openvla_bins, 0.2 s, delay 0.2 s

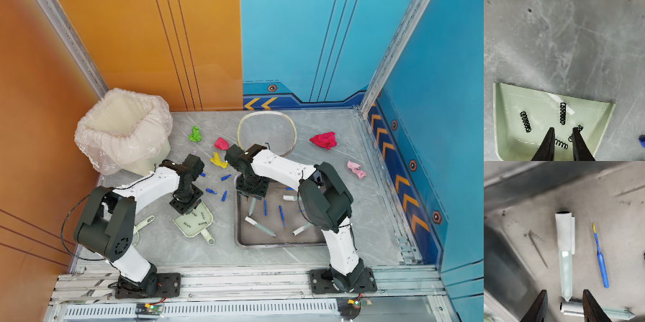R 41 128 937, 5 56 83, 95 24 -21, 34. L -182 172 930, 2 56 83, 63 -65 42, 18. Camera 912, -2 -55 -84

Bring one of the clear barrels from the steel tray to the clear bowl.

129 132 132 128 128 128 92 126 131 132 128 127 128 46
